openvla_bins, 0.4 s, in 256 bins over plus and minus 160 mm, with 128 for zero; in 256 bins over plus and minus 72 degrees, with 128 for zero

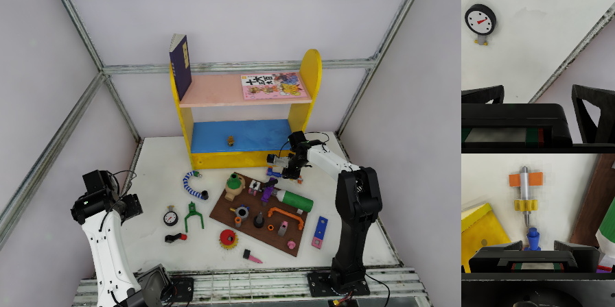R 255 87 972, -16 43 89, -32 82 -46, 45. L -352 199 704, -21 33 92, -87 37 -33, 73. Camera 877, -2 -65 -76

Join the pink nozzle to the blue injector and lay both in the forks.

128 131 132 128 128 129 126 128 128 128 128 128 128 201
